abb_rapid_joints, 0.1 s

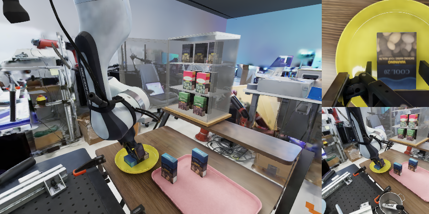R joints -6 35 11 -129 -110 175 -75, 477 132 25, 29 4 -96, 11 -99 -1, 73. Camera 230 -364 427, 58 75 -32, 79 -61 0
MoveAbsJ [-5.8,34.8,10.9,-129.3,-109.6,174.9,-75.3], vmax, fine, tool0;
g_MoveTo 73.0;

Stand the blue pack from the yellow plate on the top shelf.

MoveAbsJ [-6.6,36.0,11.8,-128.0,-112.2,174.1,-72.6], vmax, fine, tool0;
g_MoveTo 52.3;
